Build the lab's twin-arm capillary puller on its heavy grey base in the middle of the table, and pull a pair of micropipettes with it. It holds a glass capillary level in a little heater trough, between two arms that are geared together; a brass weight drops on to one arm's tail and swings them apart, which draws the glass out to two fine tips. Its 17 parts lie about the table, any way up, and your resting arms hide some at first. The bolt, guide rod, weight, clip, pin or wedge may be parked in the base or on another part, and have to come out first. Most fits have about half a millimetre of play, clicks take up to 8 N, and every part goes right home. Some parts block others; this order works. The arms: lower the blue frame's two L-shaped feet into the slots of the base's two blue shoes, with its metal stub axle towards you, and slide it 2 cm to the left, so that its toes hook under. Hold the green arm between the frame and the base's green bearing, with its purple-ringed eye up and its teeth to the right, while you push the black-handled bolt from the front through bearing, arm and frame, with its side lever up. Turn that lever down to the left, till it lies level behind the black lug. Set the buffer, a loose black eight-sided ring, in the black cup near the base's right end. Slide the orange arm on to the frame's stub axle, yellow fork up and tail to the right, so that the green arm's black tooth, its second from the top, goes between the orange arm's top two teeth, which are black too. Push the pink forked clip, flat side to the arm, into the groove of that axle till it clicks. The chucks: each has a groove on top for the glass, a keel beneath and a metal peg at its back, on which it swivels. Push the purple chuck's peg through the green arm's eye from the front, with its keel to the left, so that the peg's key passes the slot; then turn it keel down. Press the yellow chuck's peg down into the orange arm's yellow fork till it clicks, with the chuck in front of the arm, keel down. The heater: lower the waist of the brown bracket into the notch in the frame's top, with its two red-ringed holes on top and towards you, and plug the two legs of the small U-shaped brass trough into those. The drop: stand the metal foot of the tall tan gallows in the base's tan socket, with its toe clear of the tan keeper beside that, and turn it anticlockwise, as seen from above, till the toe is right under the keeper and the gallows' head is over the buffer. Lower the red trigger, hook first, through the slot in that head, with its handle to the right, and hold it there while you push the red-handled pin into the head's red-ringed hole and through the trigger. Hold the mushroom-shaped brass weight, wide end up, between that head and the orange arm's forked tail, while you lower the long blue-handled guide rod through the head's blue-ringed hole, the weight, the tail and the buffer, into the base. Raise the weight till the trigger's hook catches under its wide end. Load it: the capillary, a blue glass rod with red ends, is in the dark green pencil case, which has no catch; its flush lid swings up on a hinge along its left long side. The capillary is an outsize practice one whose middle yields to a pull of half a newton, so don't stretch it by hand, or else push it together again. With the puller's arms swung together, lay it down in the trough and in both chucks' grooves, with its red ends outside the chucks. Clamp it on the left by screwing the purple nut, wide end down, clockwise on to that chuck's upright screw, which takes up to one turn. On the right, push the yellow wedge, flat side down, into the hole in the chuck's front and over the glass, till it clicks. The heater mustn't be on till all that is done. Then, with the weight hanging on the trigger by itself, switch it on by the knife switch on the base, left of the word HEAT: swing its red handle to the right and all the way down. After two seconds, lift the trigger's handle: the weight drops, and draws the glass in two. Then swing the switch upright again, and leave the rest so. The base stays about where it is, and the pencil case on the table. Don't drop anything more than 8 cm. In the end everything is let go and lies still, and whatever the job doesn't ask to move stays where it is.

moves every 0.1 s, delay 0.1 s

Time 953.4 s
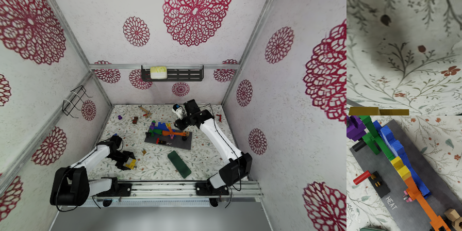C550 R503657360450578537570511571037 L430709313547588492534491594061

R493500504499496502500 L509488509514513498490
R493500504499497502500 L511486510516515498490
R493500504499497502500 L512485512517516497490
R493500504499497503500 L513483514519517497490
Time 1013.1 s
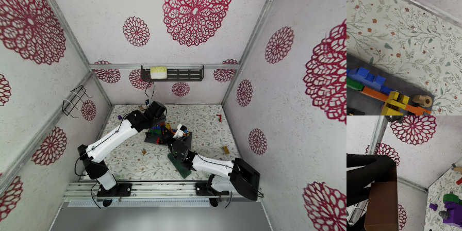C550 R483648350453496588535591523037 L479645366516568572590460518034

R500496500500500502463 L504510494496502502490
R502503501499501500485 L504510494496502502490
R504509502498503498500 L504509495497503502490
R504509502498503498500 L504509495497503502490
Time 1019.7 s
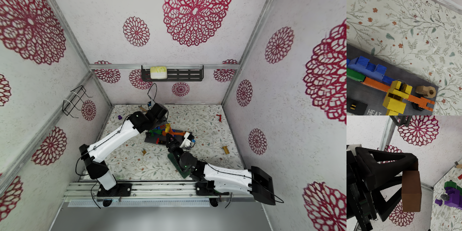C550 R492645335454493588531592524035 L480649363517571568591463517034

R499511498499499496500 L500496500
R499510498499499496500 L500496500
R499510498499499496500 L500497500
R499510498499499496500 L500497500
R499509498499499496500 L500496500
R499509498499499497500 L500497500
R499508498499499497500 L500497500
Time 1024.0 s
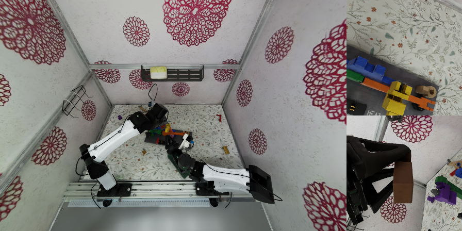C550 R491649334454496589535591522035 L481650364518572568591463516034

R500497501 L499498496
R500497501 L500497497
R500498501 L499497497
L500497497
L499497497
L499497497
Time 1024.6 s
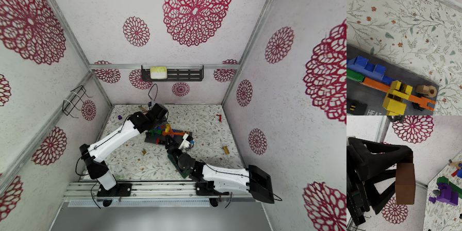C550 R491648334454495589534591523035 L481650364518572567592463515034

L499497497
L499497497
L499497497
L499498497
L500499498
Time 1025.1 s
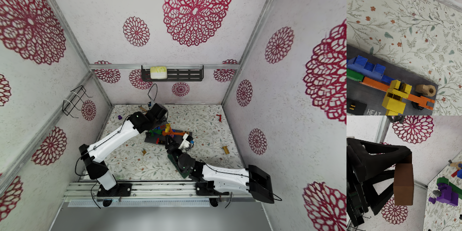C550 R491648335454495589534591523035 L481649363519572567591462515034

hold
hold
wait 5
R494498510500501500500
R489496521499503500500
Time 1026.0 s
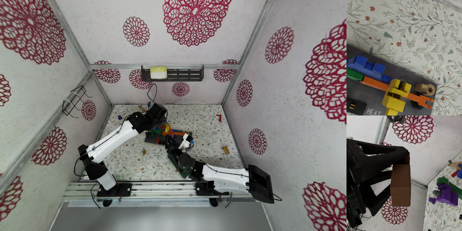C550 R491649335454495589534591523035 L481649363519571567591462515034

R485494526
R485489525
R489488514501498504500
R489490512501497504500
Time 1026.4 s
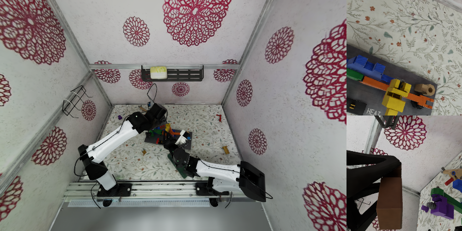C550 R487650343460498592539590519035 L481649363519571567591462515034

R489490511501497504500
R489490512501497504500
R490490510501497504500
R491490508501497504500
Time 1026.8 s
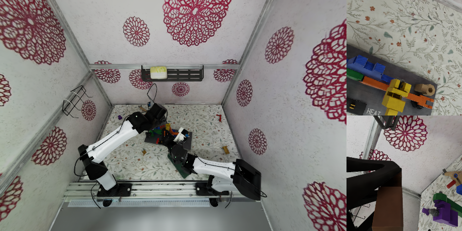C550 R486650347460498591538590519035 L481649363519571567591462515034

R491489508501497503500
R492490507501497503500
R493490507501497503500 L502501498
R493490508501498503500 L503502496
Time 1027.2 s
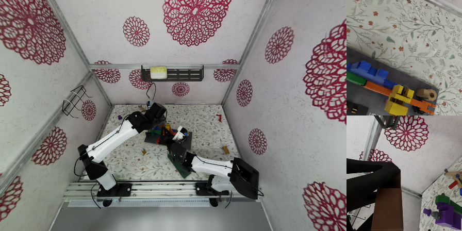C550 R484650349459497591538590520035 L479648364517570569591462516034

R492490508501498503500 L504502496
R493491507501498503500 L505503495
R495491505501498503500 L507504493498503500490
R496491504501498503500 L508504492497504500490
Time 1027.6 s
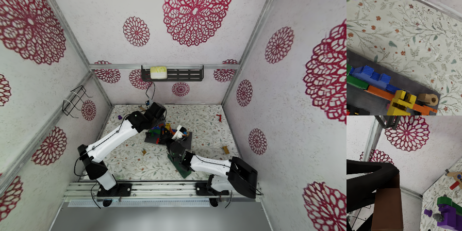C550 R483649350459497591538590520035 L478648366515569570591463518034

R496491504500498503500 L508504492497504499490
R496491503500498503500 L508504492497504499490
R496491503500498503500 L508505491497504499490
R496491503500498503500 L508505491497504500490
R496492503500498503500 L508505491497504500490
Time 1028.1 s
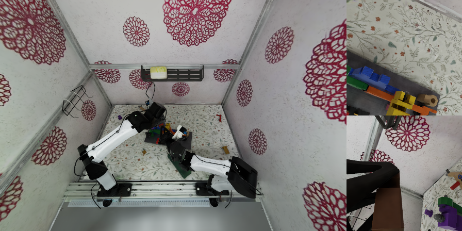C550 R483649350459497591537591520035 L478648366515569571591462517034

R496492503500498503500 L507505491497504500490
R496493503 L507506491496504500490
R497494503 L507506490496504500490
R497494502 L507506490496504500490
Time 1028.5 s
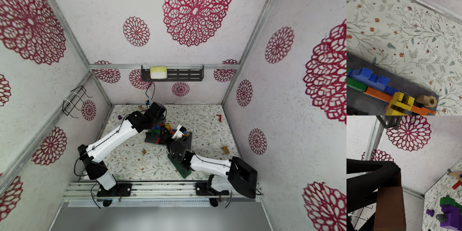C550 R483649350458497591537591520035 L478648366515569571591462517034

R498495502 L507506490496504500490
R499497501500499501500 L507506490496504500490
R499498500500500500500 L507506490496504500490
R500499500 L507506490496504500490
R500499500 L507506490496504500490
L507506490496504500490
L507506490496504500490
L507506490496504500490
L507506490496504500490
L506506490496504500490
L507506490496504500490
L507506490496504500490
L506506490496504500490
L506506490496504500490
L507506490496504500490
L506506490496504500490
L507506490496504500490
L507506490496504500490
L507506490496504500490
L507506490496504500490
L507506490496504500490
L506506490496504500490
L507506490496504500490
L507506490496504500490
L506506490496504500490
R503500491 L507506490496504500490
R507500482 L507506490496504500490
R511501475 L506506490496504500490
R514502472 L502504495
R513505481 L494501505
R512508484499502497500 L490499509502495501490
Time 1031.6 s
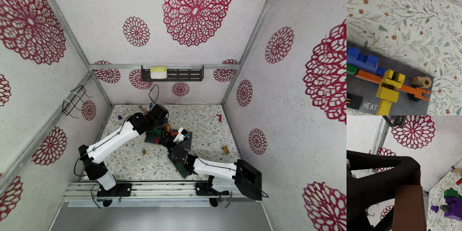C550 R485647343457494590534592522035 L483650360523572565591461511034

R511509485499502497500 L489498510502495502490
R510511484498501496500 L489498510502495502490
R510510486499501496500 L489498510503495501490
R509510489499501496500 L490497511503495501490
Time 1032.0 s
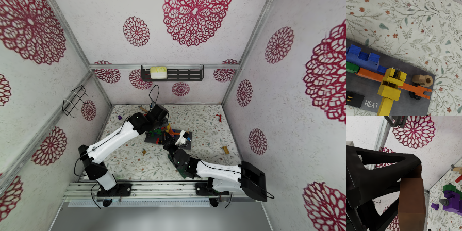C550 R487646339457494590533592521035 L483650360522573565592462512034

R508511490499501496500 L490497511503495501490
R508511490499501496500 L490496511503495501490
R508510489499501496500 L490496511503495501490
R508510489499501496500 L490496511503495501490
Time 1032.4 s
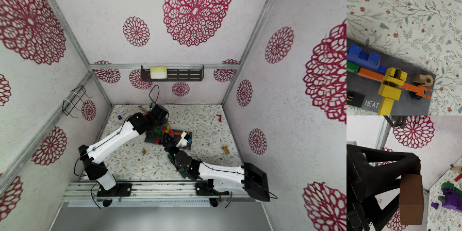C550 R489647337458494590533592521035 L483650360522573564592462512034

R506510492499501496500 L491496511503495501490
R505511495499501496500 L491496511503495501490
R504511497499501495500 L491496511503495501490
R503511497499500495500 L491496511503495500490
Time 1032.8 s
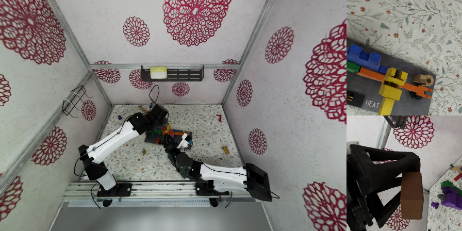C550 R490646335458494591533592521035 L483650360522573564592462512034

R503510497499500496500 L491496511504495500490
R503509497499500496500 L493496510503496500490
R503509497499500496500 L495496508503496500490
R503509497499500496500 L495496508503497500490
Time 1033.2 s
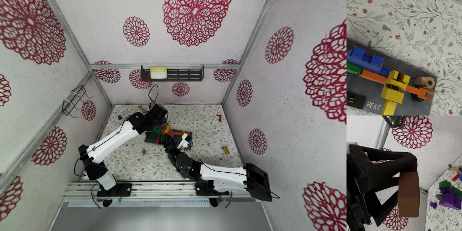C550 R490647335458495591534592521035 L482650361521573565592462513034

R503508497499500497500 L495496508503497500490
R503508497 L495496507503497500490
R503507497 L495496507503497500490
R503507497 L495496507503497500490
R503507497 L496496507503497500490
R503507497 L495496507503497500490
R503507497 L496497507503497500490
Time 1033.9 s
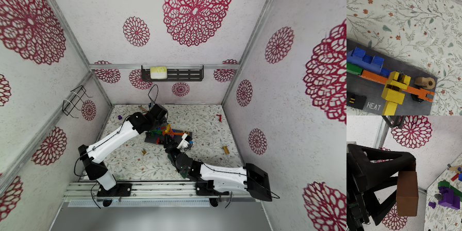C550 R490647335458495591535592521035 L482650361521573565592462513034

R502507497 L497496506503497500490
R501507498 L497496506503497500490
R500504499 L497497506503497500490
R501503500 L497497505503498500490
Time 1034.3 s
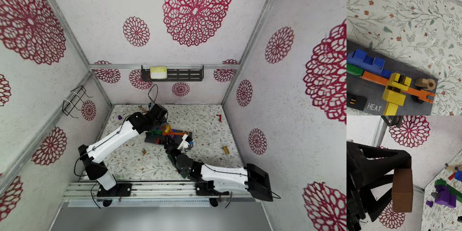C550 R490648334458496591536591520035 L481650361520573565592463514034

R500502500 L498497505503498500490
L498497505502498500490
L497497505502498500490
L497497505502498500490
L497498505502498500490
L497497505502498500490
R497502501502504501500 L497497504502496500490
R495503501504507502500 L496498504503494500490
R495502502504507503500 L496498504503494500490
R496498503505509505500 L497498503502495500490
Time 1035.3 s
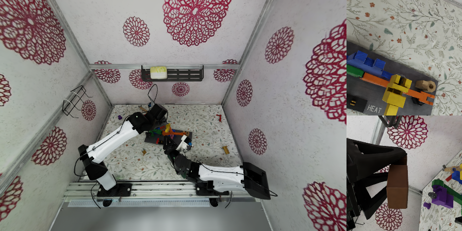C550 R489651334461496592538590520035 L481650362519572566592462515034

R498491503506511508500 L498499503502496501490
R496491503507511508500 L499499502501497501490
R497489503507511508500 L499499502
R499485503507510510500 L499499502
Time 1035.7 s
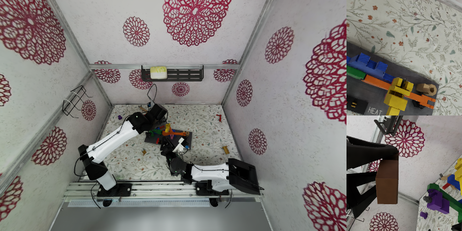C550 R486654335470492595540589521035 L480650362517572567591463516034

R500482501505507510500 L499499503
R501481501504504509500 L499498503
R501482500503502507500 L500499502
R499486500502501505500 L500499502
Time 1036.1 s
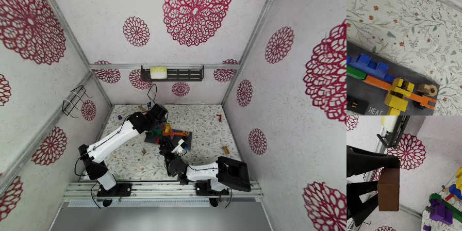C550 R487652335477487596537591521035 L480649362517572567591463517034

R497489500502500504500
R496491500501500503500
R496491500501500503500
R495492500
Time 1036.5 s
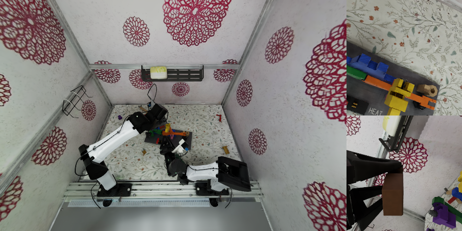C550 R488652335478486597536591521035 L480649363517572567591463517034

R495492500
R495493500
R495493500
R495493500
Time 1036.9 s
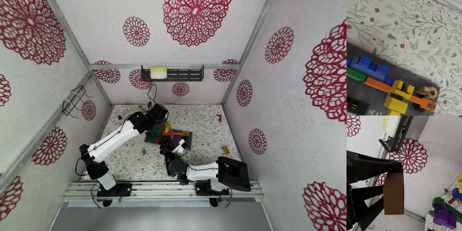C550 R488651335478486597536591521035 L480649363516572568591463518034

R495493500
R495493500
R495493500
R495494500
R497497500
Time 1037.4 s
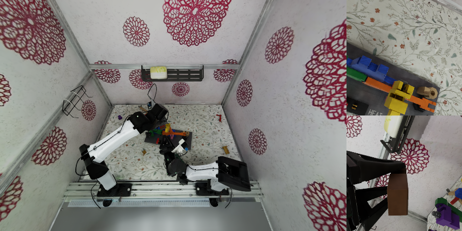C550 R487650335479486597534591521035 L480649363516571568591463518034

R498499500
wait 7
R496498512
R494496523
R493496529
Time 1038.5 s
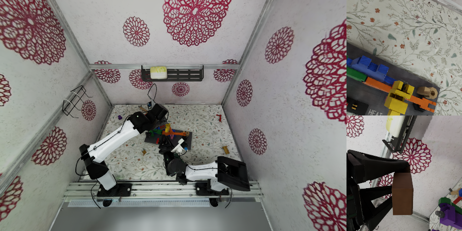C550 R486648338479484596533592522035 L480649363516571568591463518034

R493499529
R493503518500497498500
R492504516499497498500
R494503515
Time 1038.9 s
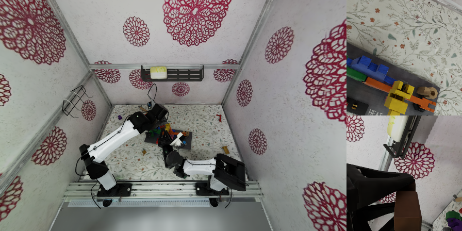C550 R485647344479484596533592523035 L480649363516571568591463518034

R495501515
R496501514
R497503512
R497503512
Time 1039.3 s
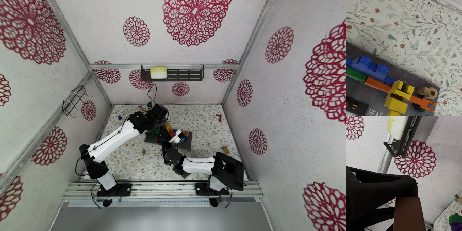C550 R483647348478484596533591523035 L480649363516571568591463518034

R499503509
R499503509
R499503510
R499503511
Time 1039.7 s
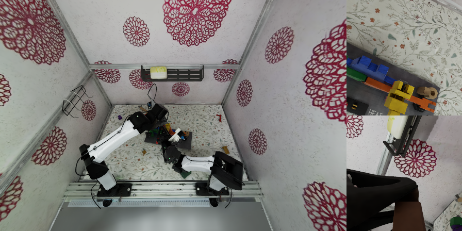C550 R483646351477484596533591523035 L480649363516571568591463518034

R500503508
R500503505
R501503504
R502503504
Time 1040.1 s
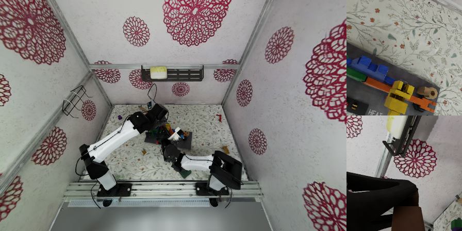C550 R482647352477484596534591523035 L480649363516571568591463518034

R502503504
R502503504
R502503504
R502503504
R502502503
R501502502
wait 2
